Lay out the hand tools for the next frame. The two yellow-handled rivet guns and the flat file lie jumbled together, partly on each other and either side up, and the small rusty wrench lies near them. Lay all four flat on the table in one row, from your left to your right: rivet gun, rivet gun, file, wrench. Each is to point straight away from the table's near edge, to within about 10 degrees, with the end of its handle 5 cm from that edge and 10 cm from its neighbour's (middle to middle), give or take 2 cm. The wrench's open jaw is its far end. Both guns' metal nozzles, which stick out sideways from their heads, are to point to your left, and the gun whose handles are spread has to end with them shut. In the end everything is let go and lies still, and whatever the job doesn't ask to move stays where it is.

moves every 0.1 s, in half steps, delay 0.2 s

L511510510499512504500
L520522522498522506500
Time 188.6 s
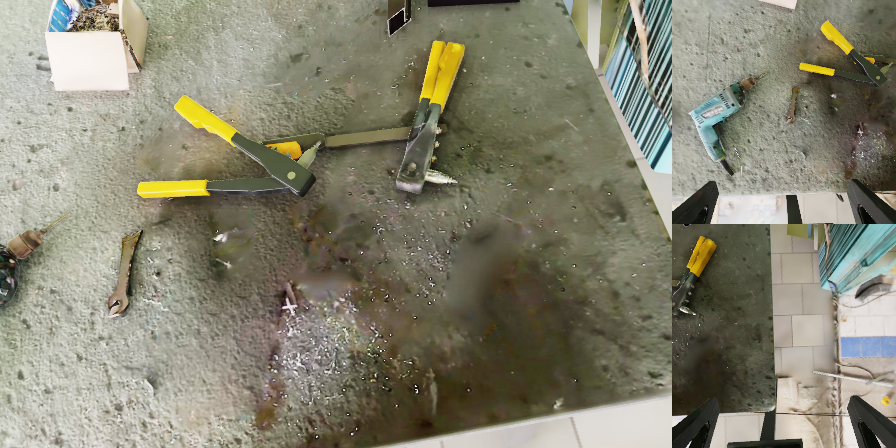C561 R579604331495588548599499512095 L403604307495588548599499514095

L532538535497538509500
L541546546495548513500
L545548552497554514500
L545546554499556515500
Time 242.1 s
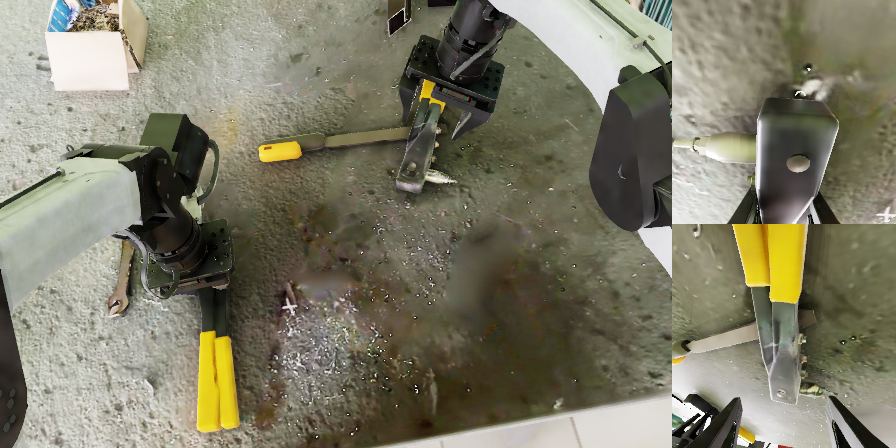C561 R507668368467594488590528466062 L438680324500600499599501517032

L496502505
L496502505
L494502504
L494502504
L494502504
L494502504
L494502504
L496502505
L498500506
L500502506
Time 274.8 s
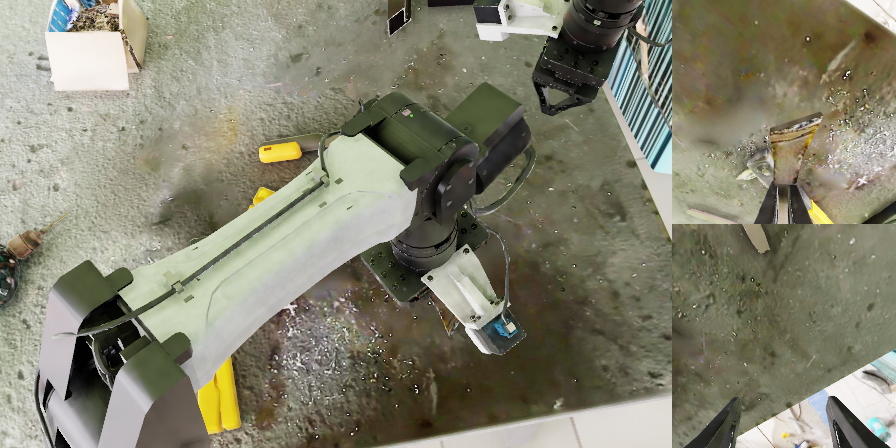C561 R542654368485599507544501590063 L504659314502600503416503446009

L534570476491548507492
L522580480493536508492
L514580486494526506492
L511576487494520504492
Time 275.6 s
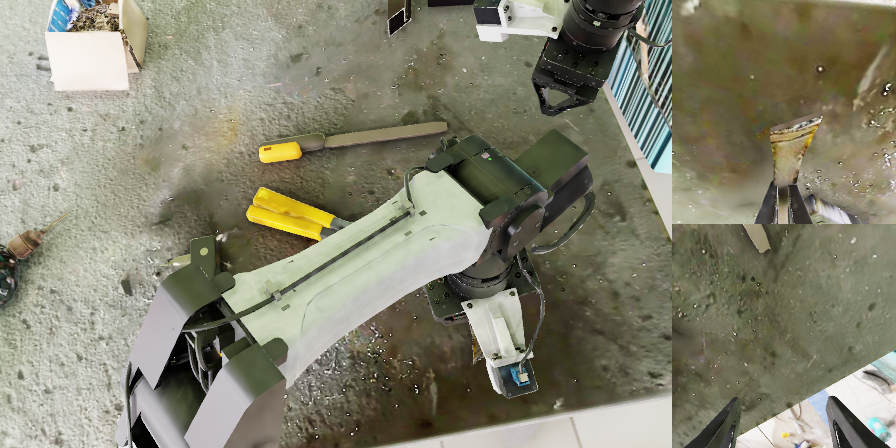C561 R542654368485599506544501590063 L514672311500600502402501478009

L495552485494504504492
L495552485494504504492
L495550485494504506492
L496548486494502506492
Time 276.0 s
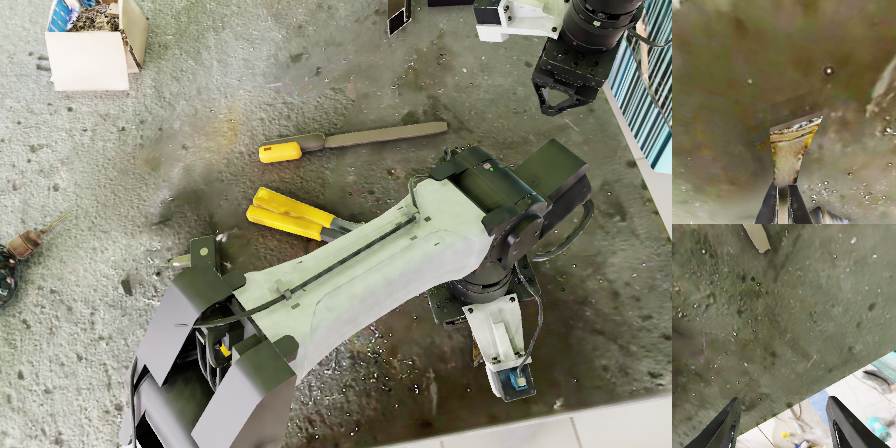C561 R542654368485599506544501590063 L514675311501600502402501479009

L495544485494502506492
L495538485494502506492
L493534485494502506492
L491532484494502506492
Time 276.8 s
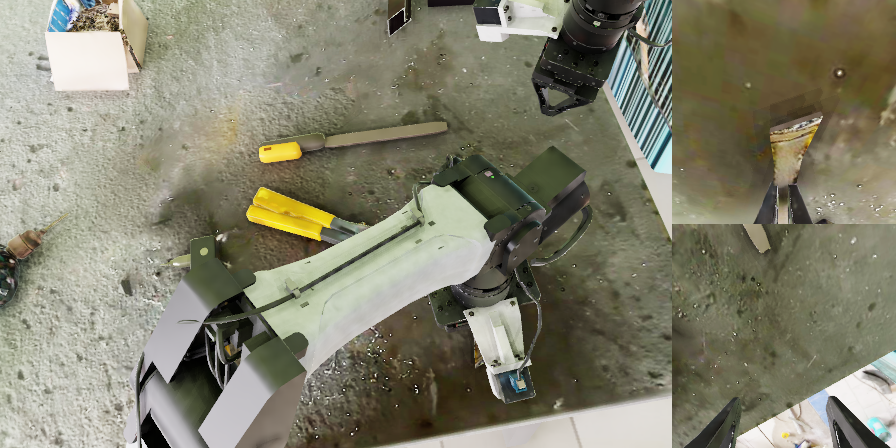C561 R542654368485599506544501590063 L515678312501600503402502479009

L491528484494502506492
L494522487494502504492
L493520489494502504492
L493520489494502504492
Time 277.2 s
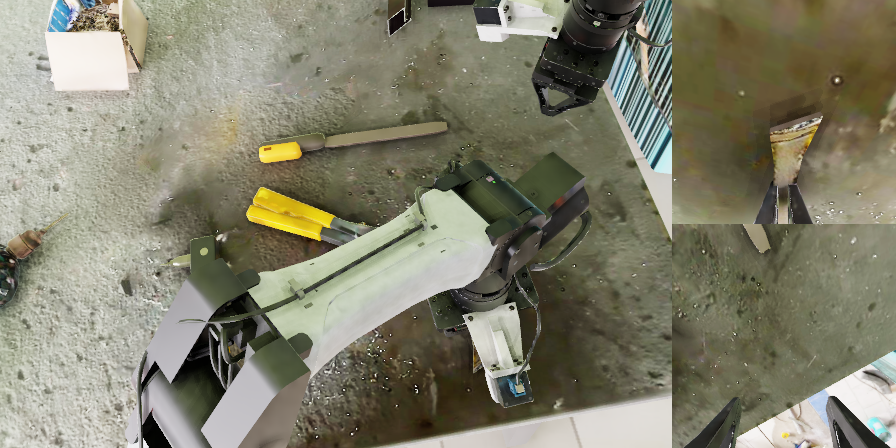C561 R542654368485599506544501590063 L515679311500600502402501480009

L493520489494502504492
L493520489494502504492
L493520489494502504492
L495518490495502502492
L495512490
L498506493
L498506493
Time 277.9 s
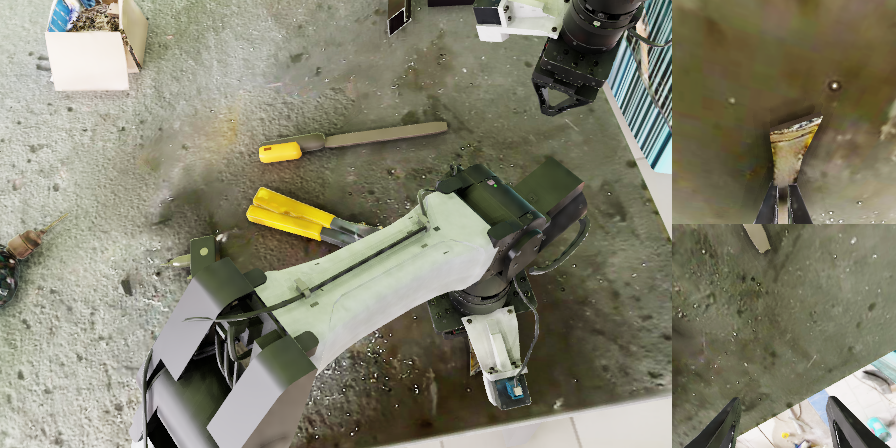C561 R542654368485599506544501590063 L514681311499600501402499480009

L498506493
L498506493
L498506493
L499488497
L499472502
L499472502497500501514
L501474503498500499510
L499484502498498499508
L496490499
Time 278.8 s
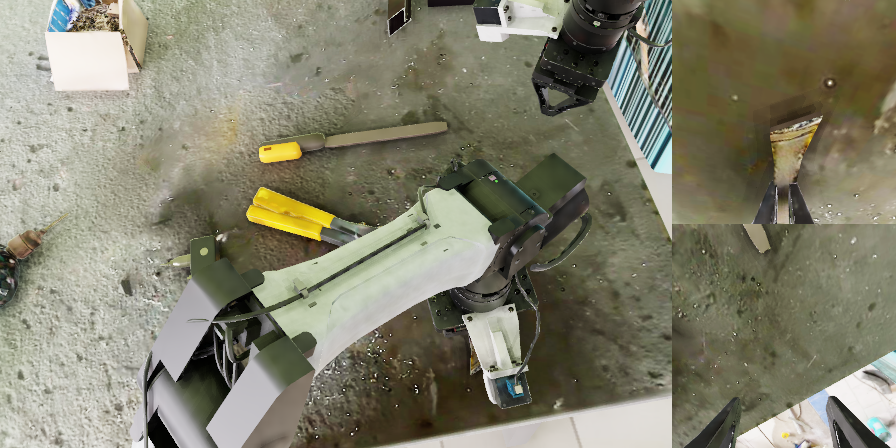C561 R542654368485599506544501590063 L514679311499600500402499481014

L497490501
L497490501
L497484501498498499514
L499478502498498499514
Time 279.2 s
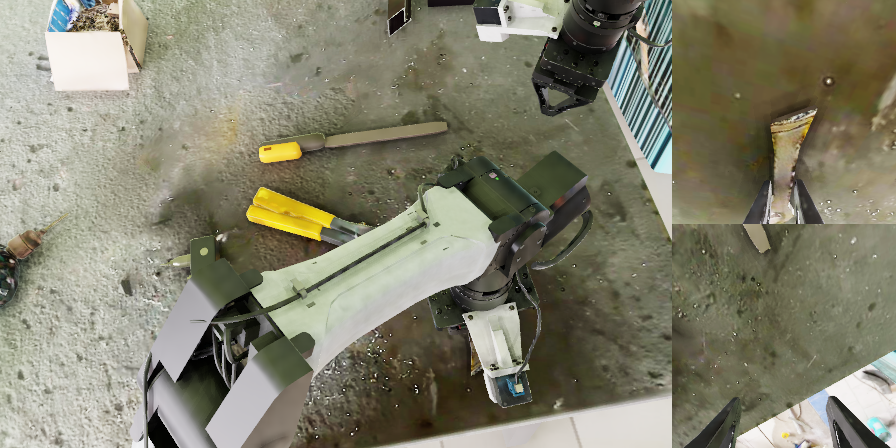C561 R542654368485599506544501590063 L514679311499600500402499481019

L499446502498498499529
L501414503500498500522
L494382504500494500512
L478366501497490501500
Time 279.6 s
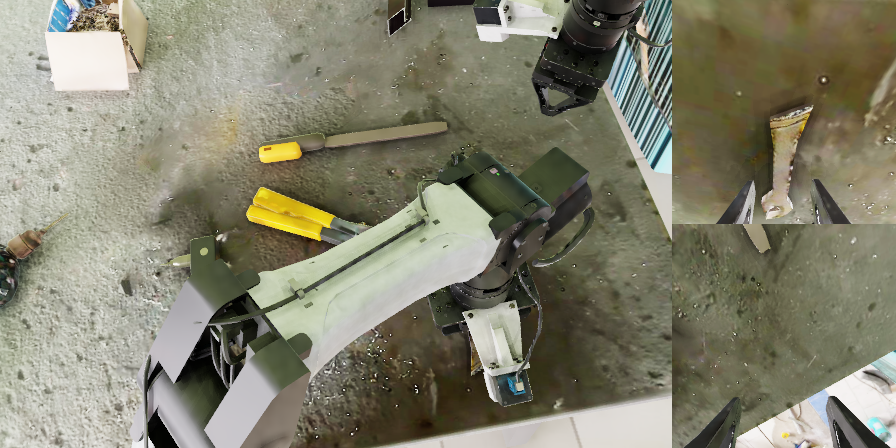C561 R542654368485599506544501590063 L515676311499600500402499481047

L448400503494474504500
L423440507492458506500
L405476515491446507505
L412476528497440501505
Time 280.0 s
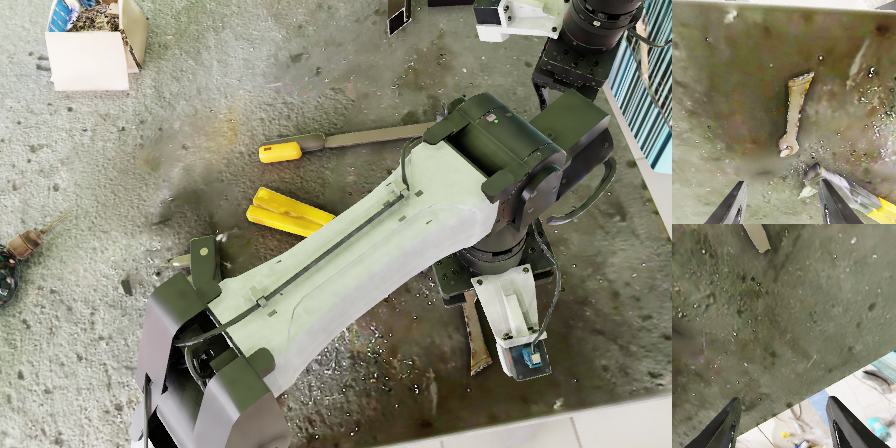C561 R542654368485599506544501590063 L515660312501600502402501478053

L431470539504438495507
L447470547510438491505
L458476557512438491507
L461482563512438491505
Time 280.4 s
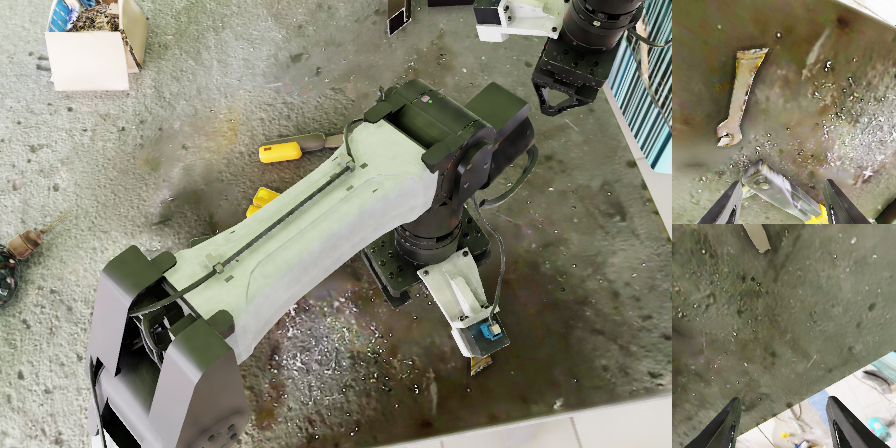C561 R542654368485599506544501590063 L500663315494600495412493453061

L466484571509438493500
L469490574508438494500
L475498576508442494500
L478510562503448497500
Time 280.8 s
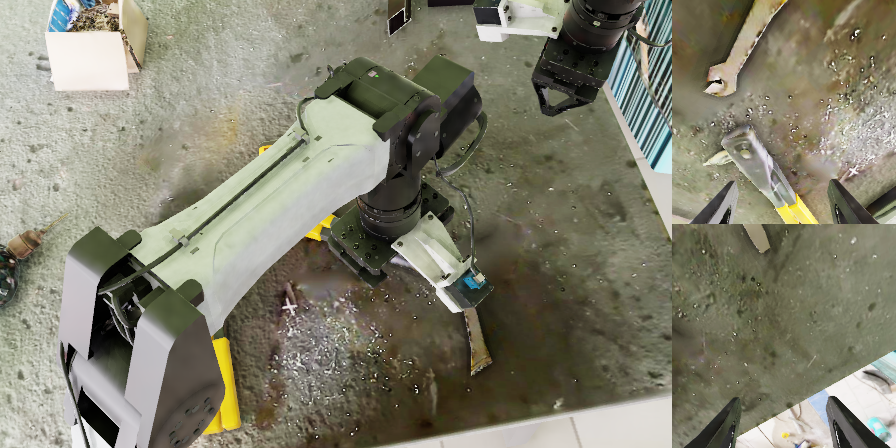C561 R542654368485599506544501590063 L493663324497600497429496430066

L480514550501456498500
L487506536501466498500
L491504525501476498500
L495504515501482498500
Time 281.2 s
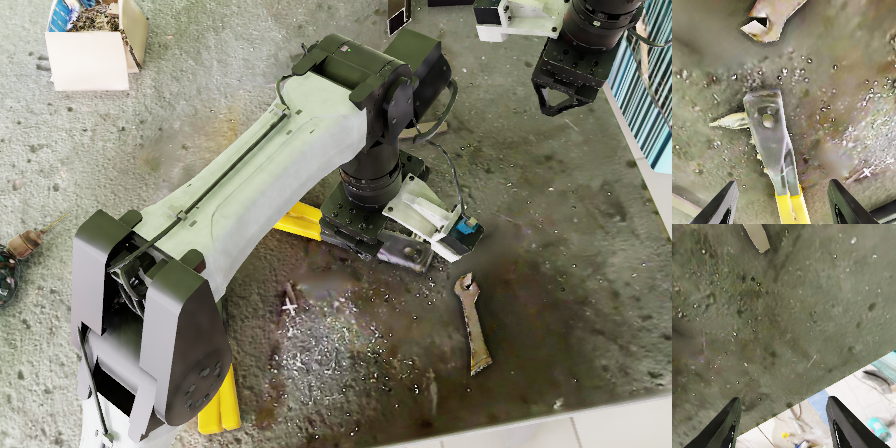C561 R542654368485599506544501590063 L490666334498600499446498416066

L495508513501486498500
L497510516503486499500
L497512516503488499500
L495516515503488499500
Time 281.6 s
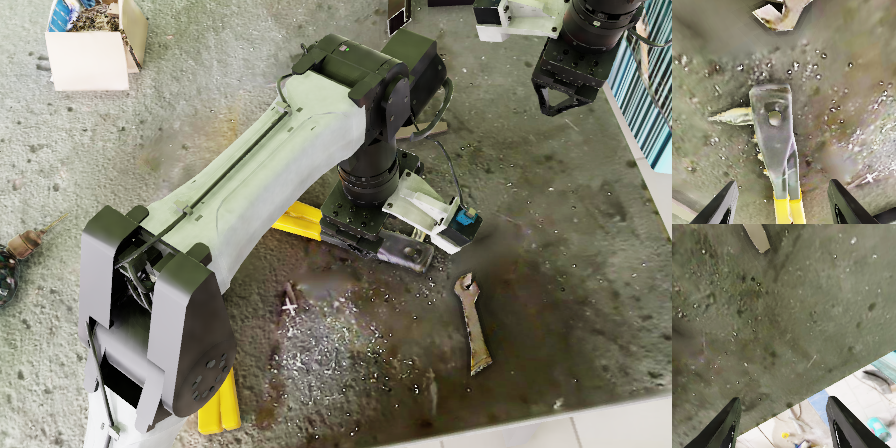C561 R542654368485599506544501590063 L489668335498600498451497413066

L492518516501488498500
L493516514501488498500
L495510515503490499500
L496504511503492499500
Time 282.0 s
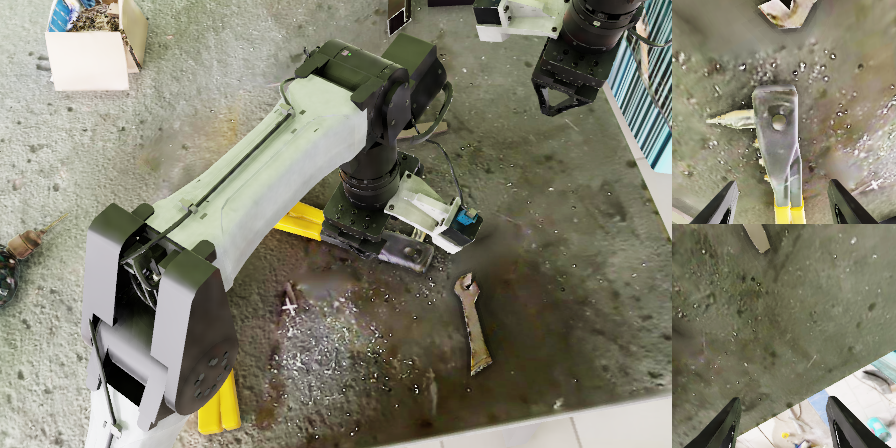C561 R542654368485599506544501590063 L489670335498600498452498412066

L497500509503492499500
L495500509501492498500
L495500507501492498500
L495500507501492498500
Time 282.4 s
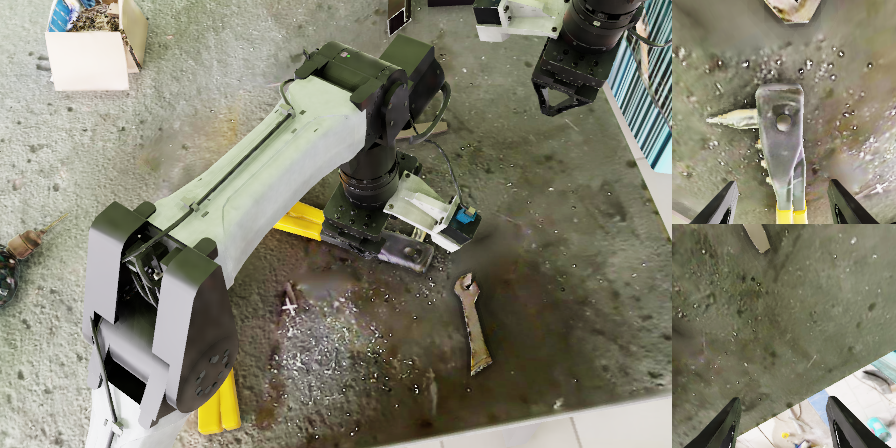C561 R542654368485599506544501590063 L489671336498600499453498412066

L495500507501492498500
L495498509501492498500
L495498509501492498500
L497498508501494498500
L498498506
L500498506
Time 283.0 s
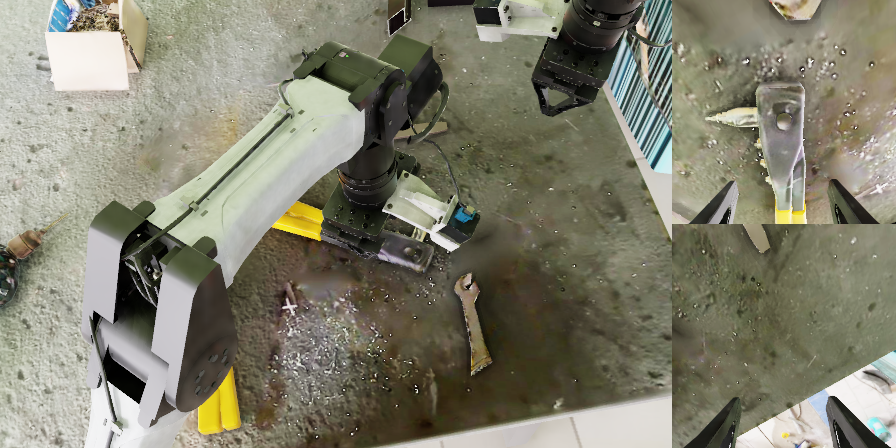C561 R542654368485599506544501590063 L489671336498600498454498411066

L500498506
L498498506
L498498506
L500498506
L500498506
L500498506
L500498506
L498498506
L498498506
L500496506
L501496504
L502496505
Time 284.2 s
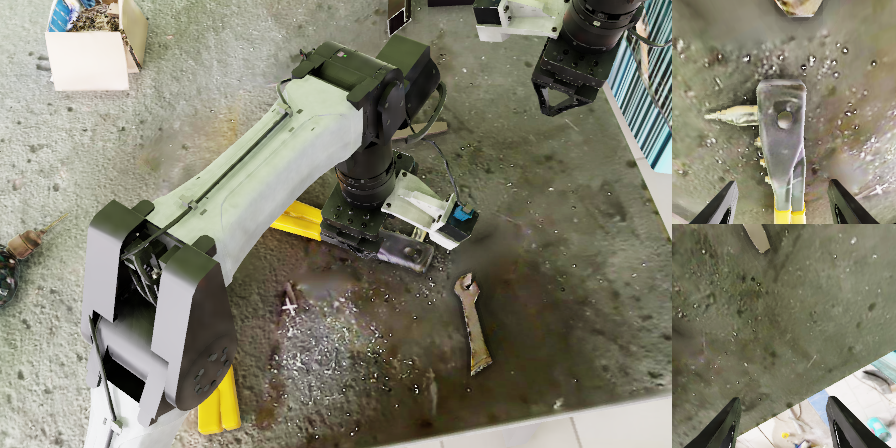C561 R542654368485599506544501590063 L488672336499600498455498410066

L501496504
L503502503
L503508503
L503510503
L502516501503500499500
L503518499
L503516499
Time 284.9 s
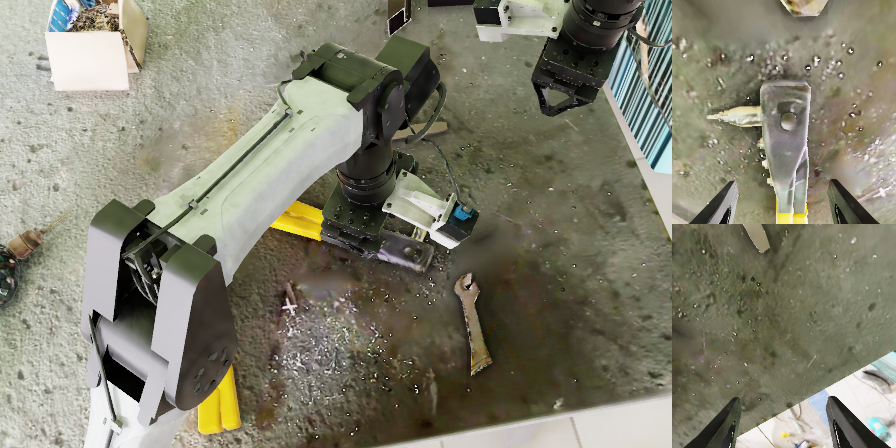C561 R542654368485599506544501590063 L488673337499600499456498410066

L508508503
L507506505
L506506502
L504508501
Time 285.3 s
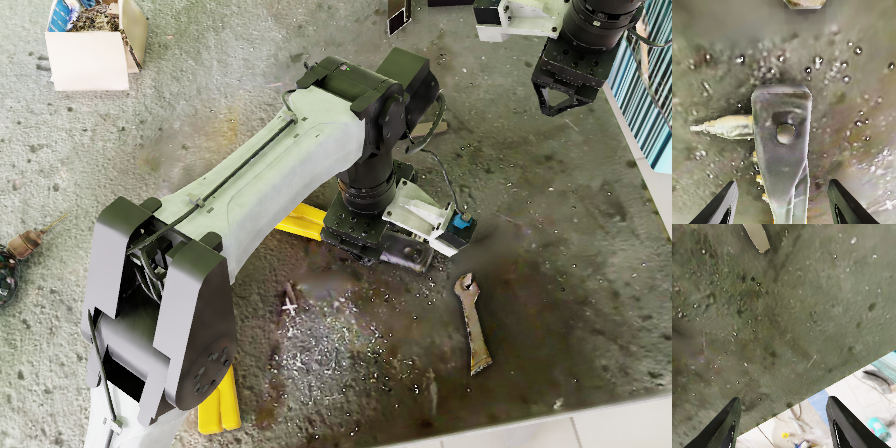C561 R542654368485599506544501590063 L488676336499600498456498410066

L504508501
L504508501
L504510501
L504510501
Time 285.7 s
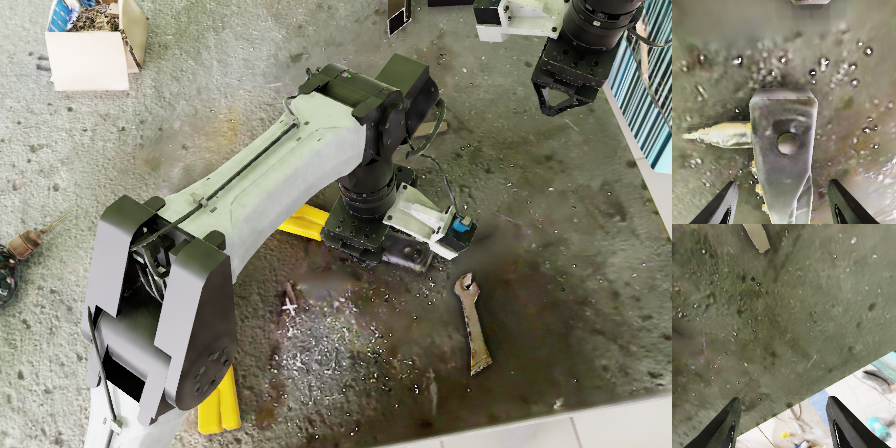C561 R542654368485599506544501590063 L488678336499600498456498410066

L502512501
L502514501
L502514501
L503516499
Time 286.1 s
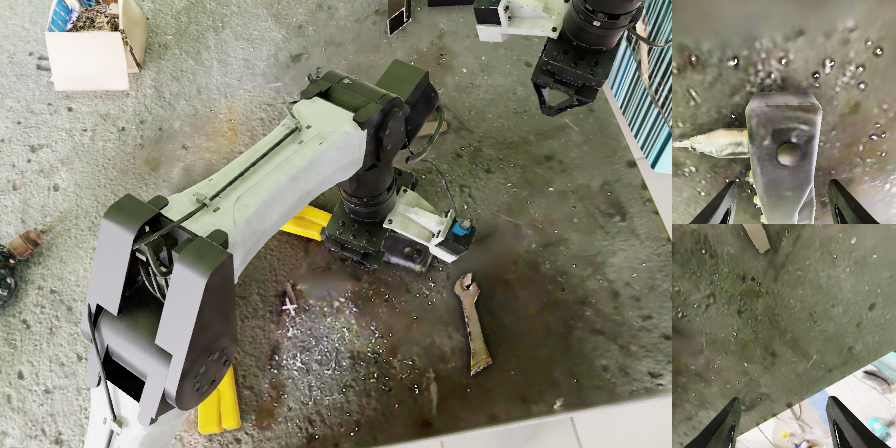C561 R542654368485599506544501590063 L488680337499600499456499410067

L501516498
L500500500
hold
L501498498
L501496498
L501494498
L501494498
L501494498500500500460
L501496498500500500460
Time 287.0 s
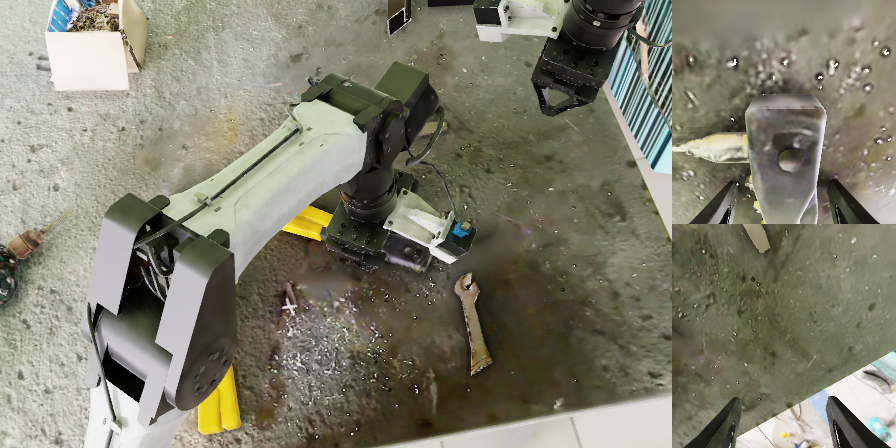C561 R542654368485599506544501590063 L488681337499600499456499410067

L501494496500500500460
L501494496500500500470
L501494498500500500471
L501496498500500500471
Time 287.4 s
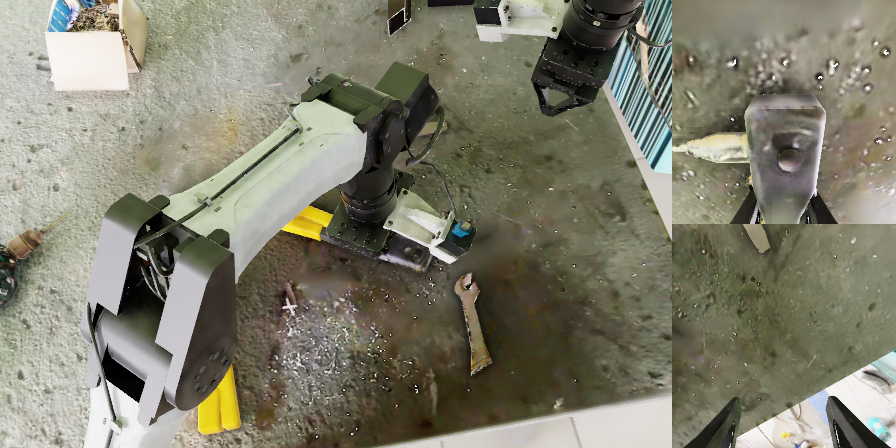C561 R542654368485599506544501590063 L488681337499600499456499410030

L501486496
L499478496
L498456493
L497432490
L496400488
L496372494
L497384501507500498490
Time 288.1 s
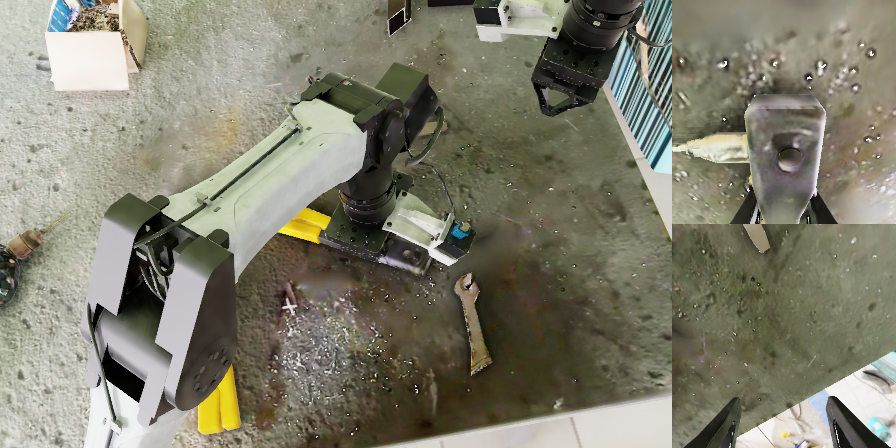C561 R542654368485599506544501590063 L488680335499600496456496410030

L496410499509500499490
L491434495506500500490
L491442495506500500490
L494442498509500499490
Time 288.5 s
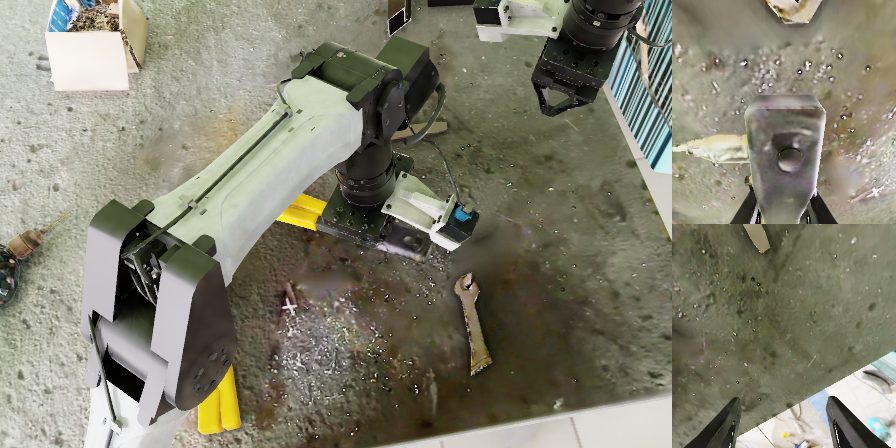C561 R542654368485599506544501590063 L488672335499600496456496410030

L497442501509500499490
L497442503510500497490
L497442503511500498490
L499442504511500498490
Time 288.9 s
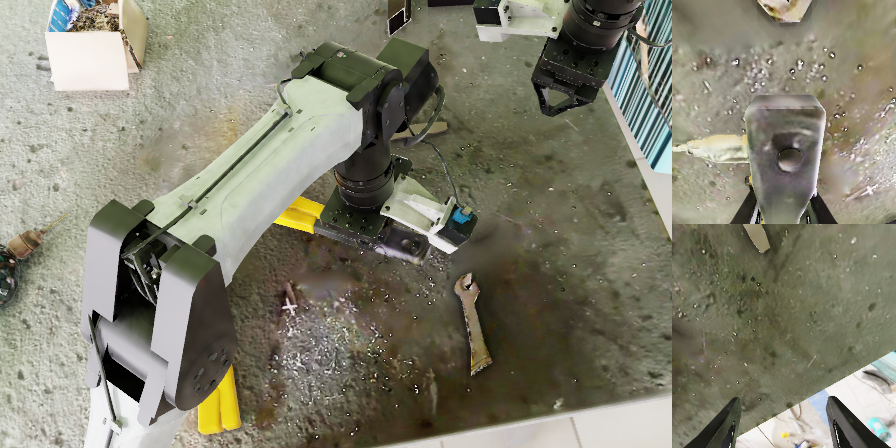C561 R542654368485599506544501590063 L488672334499600494456494410030

L499442504511500498490
L494416500511500498490
L487388493511498498490
L480378491511480498490
L475374493514464496490
L470386494514452496490
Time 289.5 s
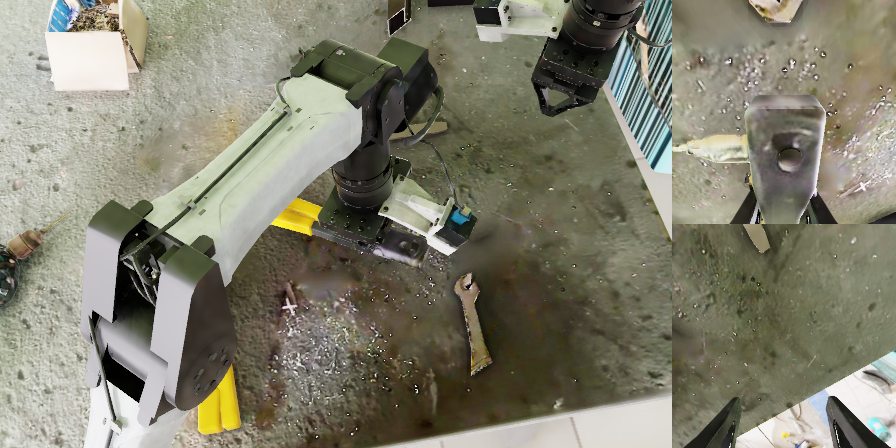C561 R542654368485599506544501590063 L487670333498600493457493410030

L465400496515444499490
L463418496513440498490
L464434494511440500490
L469440498513440500490
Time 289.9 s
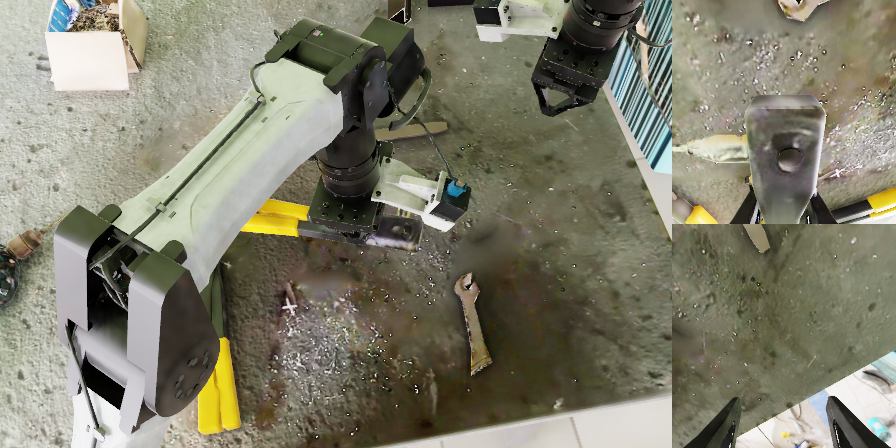C561 R542654368485599506544501590063 L484663333499600494477494403030

L473438505516438497490
L474434508518438498490
L474432508518438498490
L474432508518438498490
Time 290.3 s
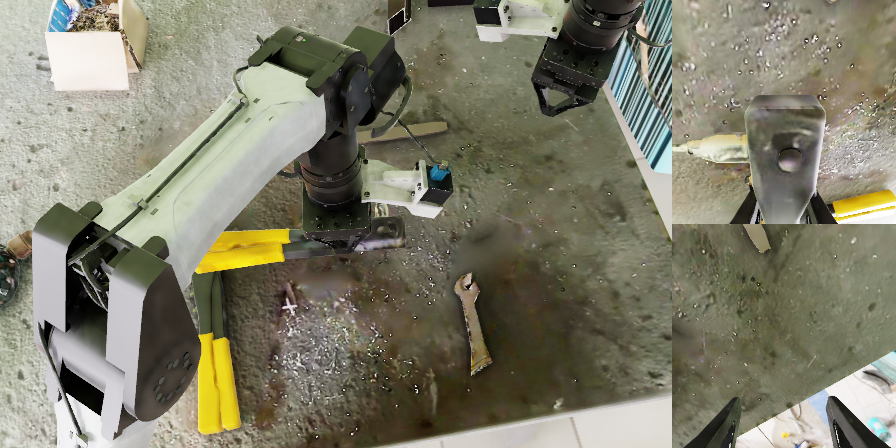C561 R542654368485599506544501590063 L480664330497600491506491401030

L473436505518440498490
L471438504518440498490
L471438504518438498490
L472438507518438498490
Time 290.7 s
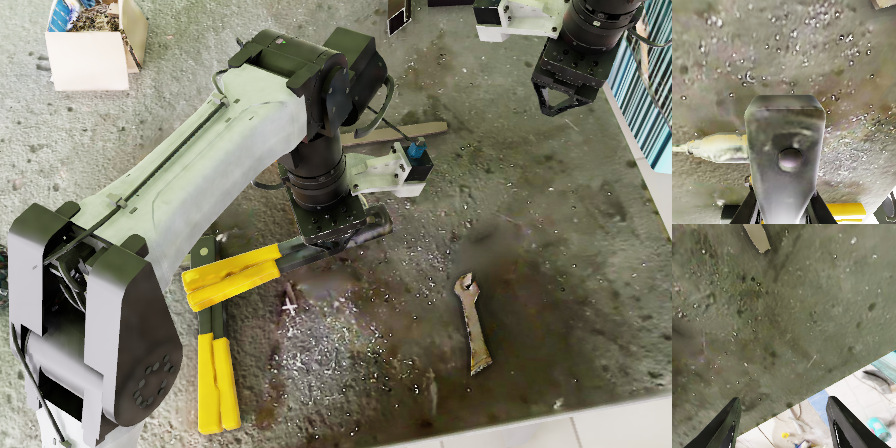C561 R542654368485599506544501590063 L476664330498600492534493406030

L474440508517438500490
L475440506517440500490
L473442505517440500490
L470442502517438500490
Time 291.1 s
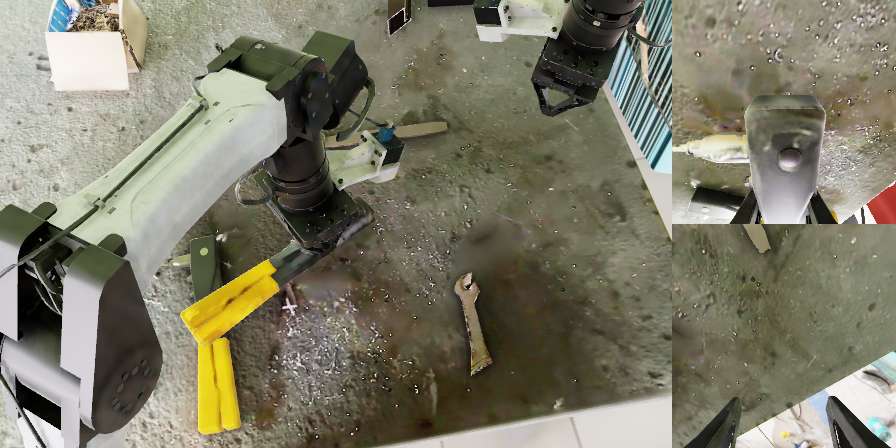C561 R542654368485599506544501590063 L473664330498600492560495420030

L469440504517438500490
L470440506517438500490
L472442507515438499490
L471444504515438501490
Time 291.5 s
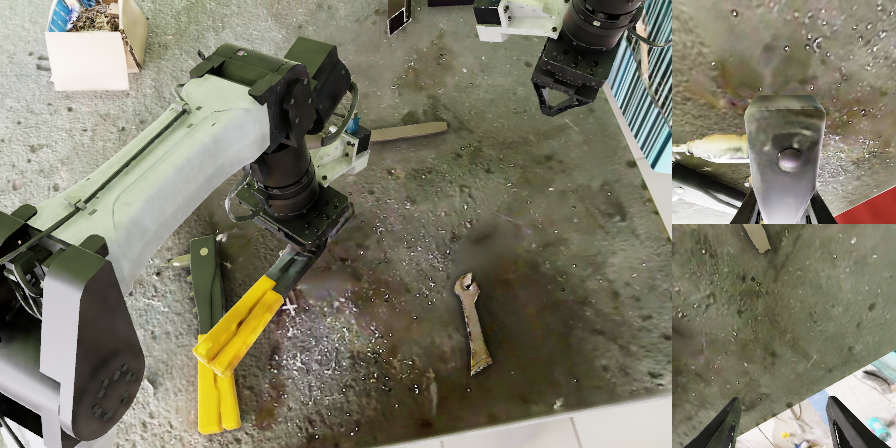C561 R542654368485599506544501590063 L469665329499600492580496441030

L470446502515440501490
L470448502515440501490
L471450503515440501490
L471468504515438501490
